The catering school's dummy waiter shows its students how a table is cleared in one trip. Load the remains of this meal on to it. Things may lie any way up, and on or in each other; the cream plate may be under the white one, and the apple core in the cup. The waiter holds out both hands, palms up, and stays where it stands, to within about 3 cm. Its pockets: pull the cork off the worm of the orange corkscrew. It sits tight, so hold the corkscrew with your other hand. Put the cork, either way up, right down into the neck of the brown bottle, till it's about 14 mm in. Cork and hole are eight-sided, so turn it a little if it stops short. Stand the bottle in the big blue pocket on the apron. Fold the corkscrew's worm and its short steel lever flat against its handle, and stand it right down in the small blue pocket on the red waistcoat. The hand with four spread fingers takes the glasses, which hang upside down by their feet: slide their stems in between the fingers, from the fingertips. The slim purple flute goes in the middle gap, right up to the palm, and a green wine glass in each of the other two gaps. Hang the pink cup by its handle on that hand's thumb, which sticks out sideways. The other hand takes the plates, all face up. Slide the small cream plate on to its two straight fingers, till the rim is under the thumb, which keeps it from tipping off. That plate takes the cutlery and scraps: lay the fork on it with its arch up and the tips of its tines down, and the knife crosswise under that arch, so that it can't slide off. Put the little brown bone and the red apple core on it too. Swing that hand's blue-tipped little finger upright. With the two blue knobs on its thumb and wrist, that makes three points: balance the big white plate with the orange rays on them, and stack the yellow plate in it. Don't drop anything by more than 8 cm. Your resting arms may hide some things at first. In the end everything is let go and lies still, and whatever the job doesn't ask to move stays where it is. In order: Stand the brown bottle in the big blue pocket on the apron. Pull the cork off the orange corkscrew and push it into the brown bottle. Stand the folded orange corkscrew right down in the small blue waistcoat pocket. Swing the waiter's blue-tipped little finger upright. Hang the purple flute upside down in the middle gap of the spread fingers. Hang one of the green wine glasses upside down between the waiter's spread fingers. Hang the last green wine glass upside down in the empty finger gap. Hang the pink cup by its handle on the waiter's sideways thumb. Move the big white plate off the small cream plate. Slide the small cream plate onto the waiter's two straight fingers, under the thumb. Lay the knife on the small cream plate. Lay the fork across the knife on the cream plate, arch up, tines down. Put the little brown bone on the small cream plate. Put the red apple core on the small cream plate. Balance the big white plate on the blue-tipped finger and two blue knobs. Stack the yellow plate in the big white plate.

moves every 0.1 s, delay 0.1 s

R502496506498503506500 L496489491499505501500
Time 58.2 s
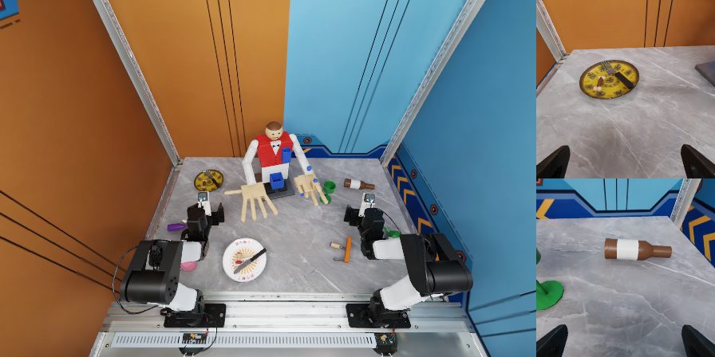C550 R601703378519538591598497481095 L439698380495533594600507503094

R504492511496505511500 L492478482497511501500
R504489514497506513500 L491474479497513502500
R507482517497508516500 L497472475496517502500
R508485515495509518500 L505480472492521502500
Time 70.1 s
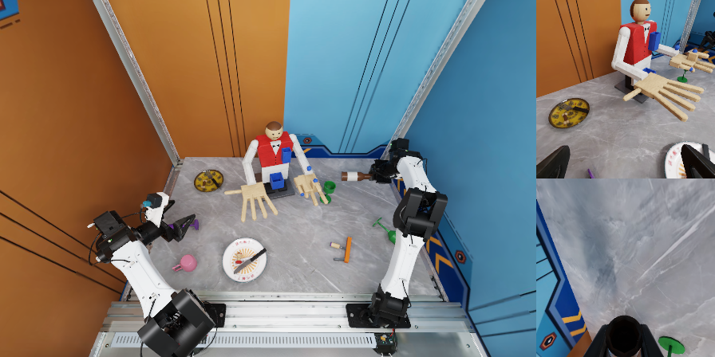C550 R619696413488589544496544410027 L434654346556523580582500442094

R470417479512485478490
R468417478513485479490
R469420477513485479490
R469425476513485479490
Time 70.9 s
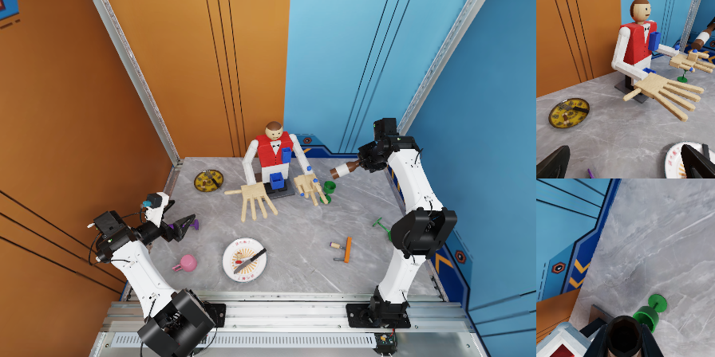C550 R594660403502582557543551425027 L434654346556523580582500442094

R464425481520484481490
R464429482520484481490
R463433482520484482490
R465439485520486483490
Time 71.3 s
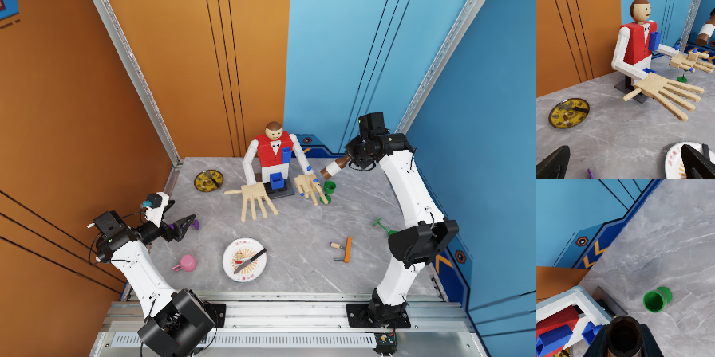C550 R579646399503575566565549442027 L434654346556523580582500442094

R468444487520487485490
R477449490519490487490
R477450493520491488490
R474451494522491489490
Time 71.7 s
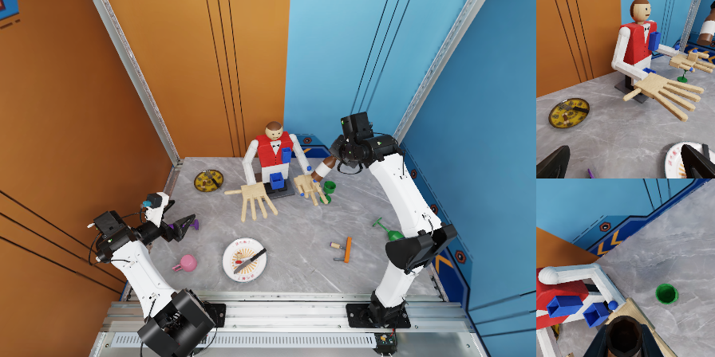C550 R565640395501569572581542459027 L434654346556523580582500442094

R476453495521492491490
R472457495521491491490
R472460497522492490490
R475464498521493491490
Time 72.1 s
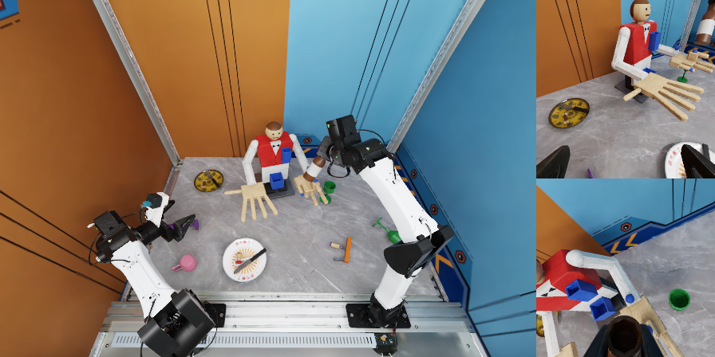C550 R554636394498562578590535474027 L434654346556523580582500442094

R471468499521493492490
R470468501522493492490
R472468502522494493490
R470471504522494493490
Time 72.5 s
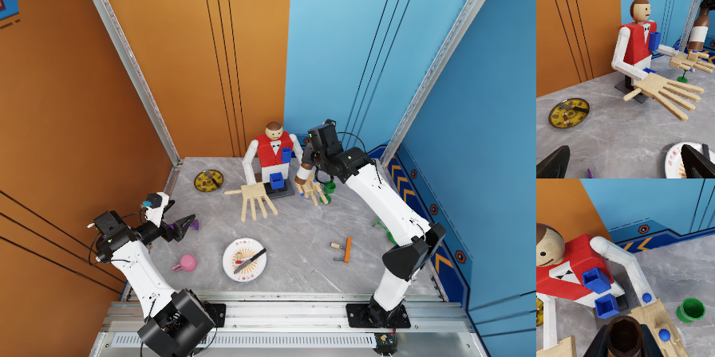C550 R541638394495556582596525489027 L434654346556523580582500442094

R470476507523494494490
R469482510522495493490
R480480509519497496490
R480482512519498497490
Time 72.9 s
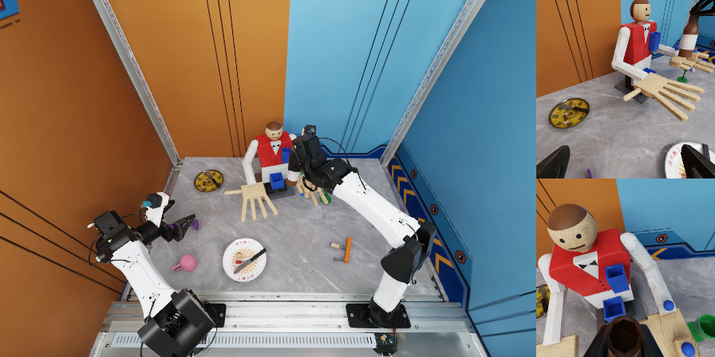C550 R529641394491548587599515502027 L434654346556523580582500442094

R479489515519498497490
R474499517519498495490
R479497514516498497490
R480499515516498497490
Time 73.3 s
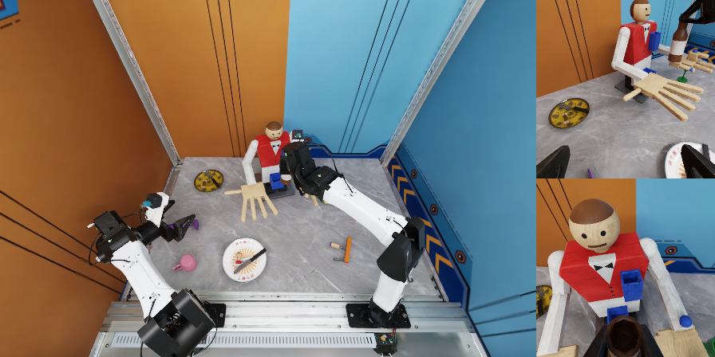C550 R522646397489541591599507509027 L434653346556523580582500442094

R484497517518499498490
R484497519520499498490
R486495516517499499490
R489493515516499500490
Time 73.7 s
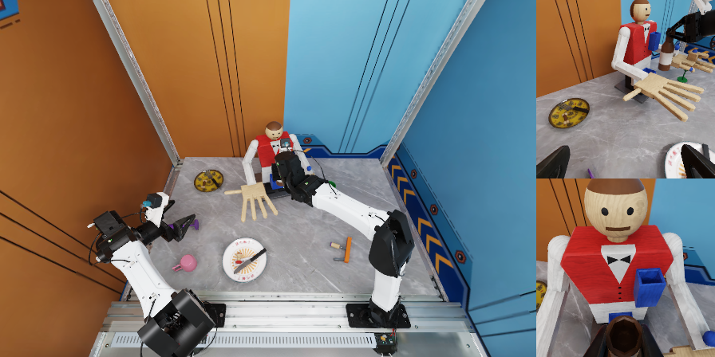C550 R516655402487535593599498514026 L434653346556523580582500442094

R494488514516500501490
R496485513516500502490
R498485512514501502490
R499486510513501503490
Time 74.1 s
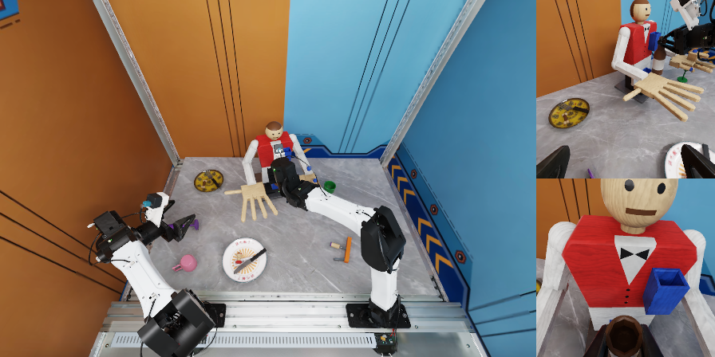C550 R512660405486530594598492518026 L434653346556523580582500442094

R500484509512501503490
R501484508511502503490
R501483507510501503490
R501484507510501503490
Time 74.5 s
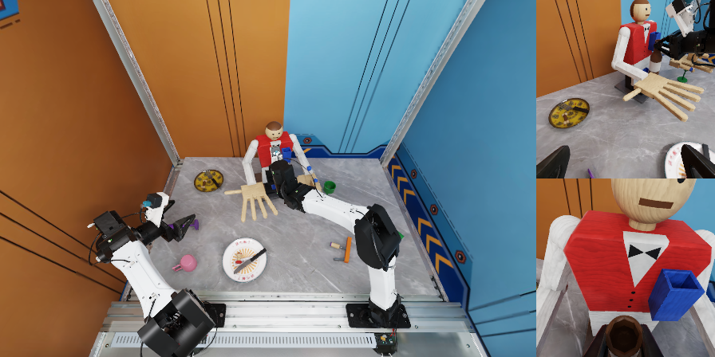C550 R510663407485527595598489519026 L434653346556523580582500442094

R502485507510501503490
R503485506509502504490
R504485504508502504490
R505485503507502504490
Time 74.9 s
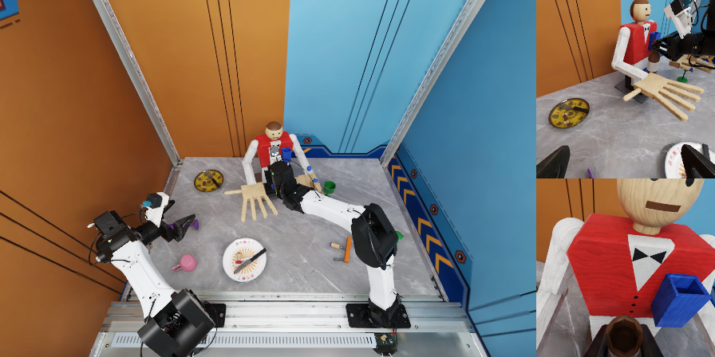C550 R509663408484524596597488519026 L434653346556523580582500442094

R505486503506502504490
R505486503506502503490
R505486503506502503490
R505486503506502503490
R505486503506502504490
R505486503506502504490
R505486503505502504490
R505486503505502504490
R505486503505502504490
R505486503505502503490
R505486503505502503490
R505486502505502503490
R505486503505502504490
R505486503505502504490
R506486503505502504490
R505486503505502503490
R505486503505502503490
R506486503505502503490
R505486503505502504490
R505486503505502504490
R505486503505502504490
R505486502505502503490
R505486503505502503490
R505488505506502503490
